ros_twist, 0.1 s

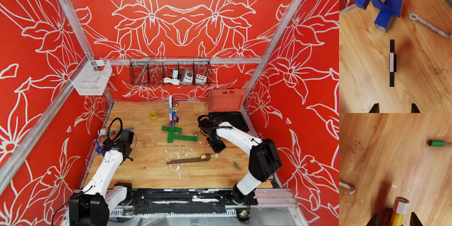R 239 -223 100, -3 -33 -94, -92 -36 15, 34. L 199 361 104, 25 43 -87, 87 -48 1, 36. Camera -138 59 881, 65 1 -76, 0 -100 -1

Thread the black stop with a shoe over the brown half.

right_twist: {linear: {x: 0.000, y: 0.000, z: 0.000}, angular: {x: 0.00, y: 0.00, z: 0.00}}
right_gripper: {position: 0.033}
left_twist: {linear: {x: 0.000, y: -0.002, z: -0.004}, angular: {x: 0.00, y: 0.00, z: 0.00}}
left_gripper: {position: 0.036}
